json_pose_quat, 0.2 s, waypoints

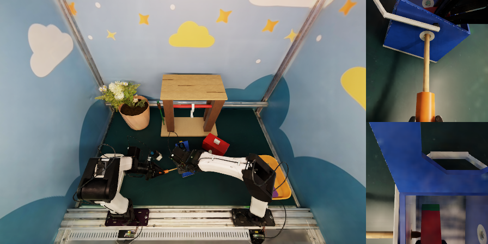R 243 29 75, 35 12 -93, 30 -95 -1, 16. L 213 154 57, 3 -89 -46, -83 -28 48, 15. Camera -105 57 884, 64 -2 -77, 0 -100 2
{"right": {"position": [0.243, 0.029, 0.075], "rotation": [0.032, -0.970, -0.150, -0.187], "gripper": 0.016}, "left": {"position": [0.213, 0.154, 0.057], "rotation": [0.452, 0.757, -0.396, 0.257], "gripper": 0.015}}

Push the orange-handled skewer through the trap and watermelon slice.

{"right": {"position": [0.242, 0.030, 0.075], "rotation": [0.031, -0.970, -0.153, -0.186], "gripper": 0.000}, "left": {"position": [0.215, 0.147, 0.057], "rotation": [0.450, 0.756, -0.398, 0.258], "gripper": 0.000}}
